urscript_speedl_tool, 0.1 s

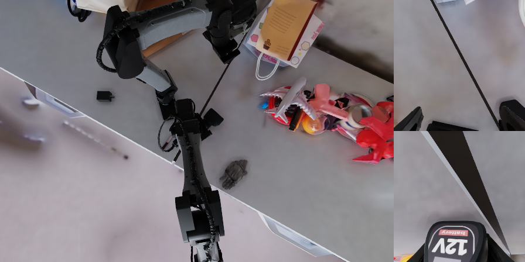R 26 791 151, 33 91 23, -55 -1 84, 57. L 89 641 400, 17 98 11, 54 -1 -84, 90. Camera 812, 0 99 17, 100 0 0

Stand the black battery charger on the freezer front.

speedl(in_tool([-0.006, -0.009, -0.034, 0.00, 0.00, 0.00]), a=5) # right
rq_move(212) # right
speedl(in_tool([0.000, 0.000, 0.000, 0.00, 0.00, 0.00]), a=5) # left
rq_move(5) # left
